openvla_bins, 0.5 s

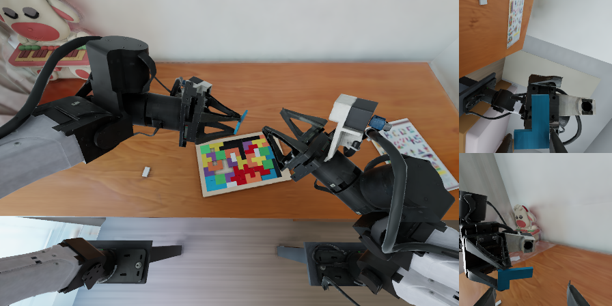R 87 -52 339, -72 -68 16, 64 -54 55, 58. L 3 -54 355, 97 12 20, 23 -64 -73, 29. Camera 558, 0 -42 -91

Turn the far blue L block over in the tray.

115 124 129 133 110 124 159 130 125 123 131 146 133 61
